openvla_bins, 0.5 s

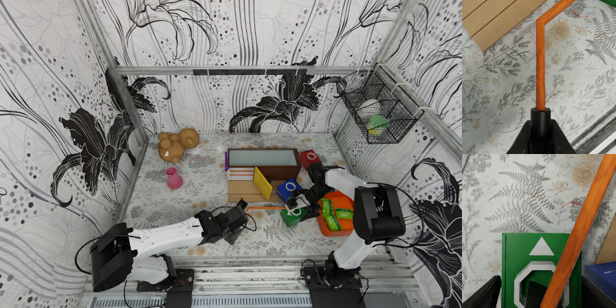R 285 244 901, -40 71 58, -38 -71 60, 80. L 6 287 820, 27 28 92, 78 50 -38, 17. Camera 908, 0 -64 -77

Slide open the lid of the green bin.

128 130 129 127 128 128 168 128 128 128 128 128 128 0
